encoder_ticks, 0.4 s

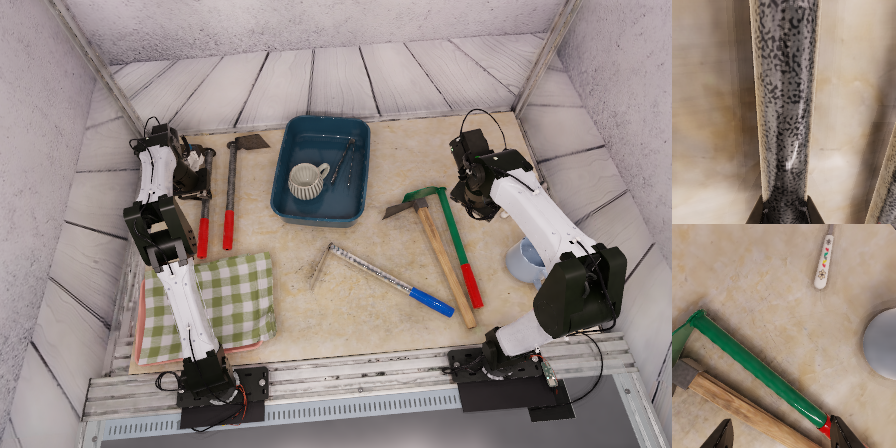R joints 11 89 77 -64 21 53, 327 -303 166, 28 -30 -91, -71 -70 1, 55. L joints 12 148 135 -73 11 11, 505 379 23, 9 -19 -98, 0 -98 19, 22. Camera -127 45 960, 48 -2 -88, -8 -100 -2
2174,3066,2922,1316,2282,2655,55,2185,3732,3581,1213,2176,2173,22

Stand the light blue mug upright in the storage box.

2069,3050,2893,1293,2275,2852,36,2185,3727,3583,1209,2171,2172,44
